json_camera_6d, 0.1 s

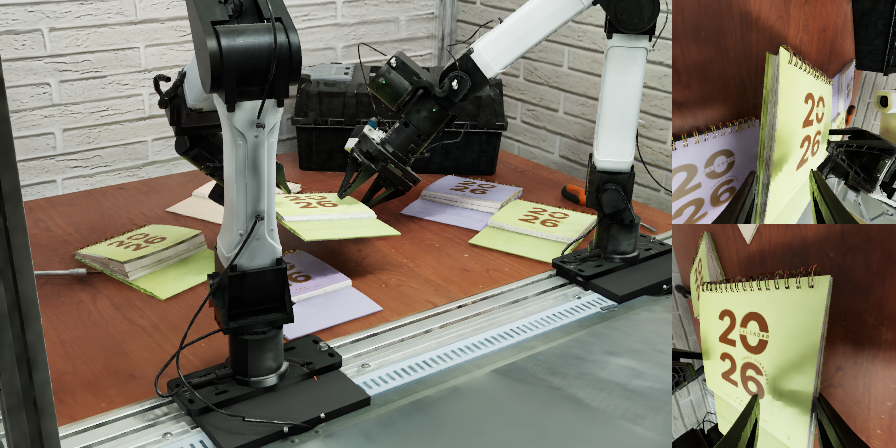R 30 -40 1308, -64 74 19, 69 46 56, 44. L -90 -34 1248, 51 42 75, 52 -84 11, 39. Camera 563, 1 -92 -39
{"right": {"position": [0.030, -0.040, 1.308], "rotation": [-0.328, -0.492, 0.806, 0.690, 0.458, 0.560], "gripper": 0.044}, "left": {"position": [-0.090, -0.034, 1.248], "rotation": [-0.680, -0.335, 0.652, 0.523, -0.845, 0.112], "gripper": 0.039}}

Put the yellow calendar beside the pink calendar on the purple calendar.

{"right": {"position": [-0.014, -0.062, 1.246], "rotation": [-0.183, -0.531, 0.827, 0.605, 0.603, 0.521], "gripper": 0.044}, "left": {"position": [-0.091, -0.022, 1.193], "rotation": [-0.562, -0.347, 0.751, 0.516, -0.857, -0.009], "gripper": 0.039}}
